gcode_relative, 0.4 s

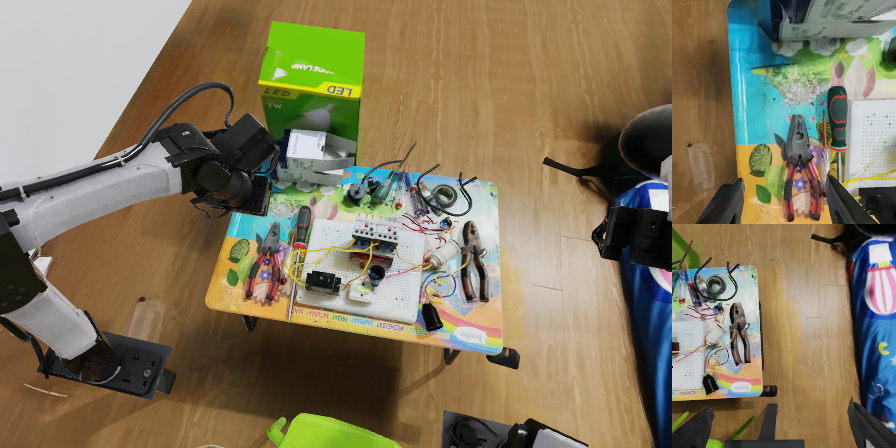R 274 -413 322, 49 0 -87, 1 -100 1, 92. L 322 169 142, 34 -1 -94, 3 -100 2, 56. Camera -46 -77 814, 47 10 -88, 21 -98 0

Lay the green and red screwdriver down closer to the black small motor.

T2 G91 G1 X11.2 Y-33.7 Z-27.2 A-0.3 B0.7 C0.4 S50.8
